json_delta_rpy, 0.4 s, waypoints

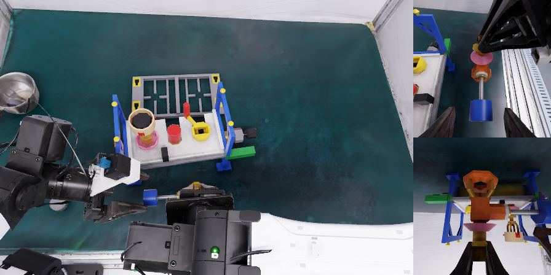R 144 10 187, 69 5 -72, -6 100 1, 16. L 147 114 168, 2 -88 -48, -100 -4 4, 54. Camera -14 21 724, 44 -5 -90, -2 -100 5

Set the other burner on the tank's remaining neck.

{"right": {"position": {"x": 9.0, "y": -50.5, "z": 21.5}, "rotation": {"roll": 8.5, "pitch": 0.1, "yaw": -3.6}, "grip": 0.00}, "left": {"position": {"x": -3.0, "y": 6.1, "z": 9.0}, "rotation": {"roll": -0.1, "pitch": 0.6, "yaw": -0.3}, "grip": 0.59}}
